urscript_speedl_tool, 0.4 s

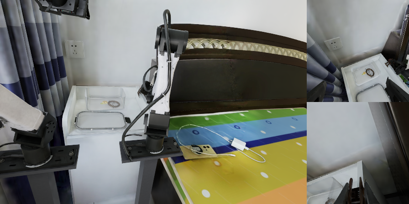R -1 310 806, -36 13 92, 85 45 27, 22. L -272 9 610, 6 43 90, 100 0 -6, 92. Camera 431, 6 44 89, 99 -14 0

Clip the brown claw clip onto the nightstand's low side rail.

speedl(in_tool([-0.002, 0.001, -0.001, -0.01, -0.01, -0.01]), a=5) # right
rq_move(225) # right
speedl(in_tool([0.000, 0.000, 0.000, 0.00, 0.00, 0.00]), a=5) # left
rq_move(0) # left
